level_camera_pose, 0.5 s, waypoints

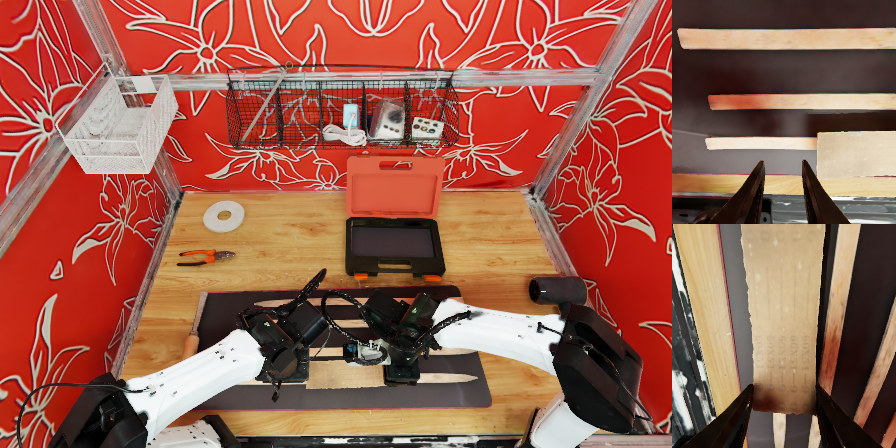R 110 821 289, -14 99 -1, 0 0 100, 58. L -112 810 283, -3 98 19, 100 2 1, 37. Camera 875, -1 76 65, 100 1 0
R527705322486599499500500600058 L472703321497598519600502501037

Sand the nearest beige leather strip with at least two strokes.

R528706322486599500500500600042 L472707321498598519600502501037
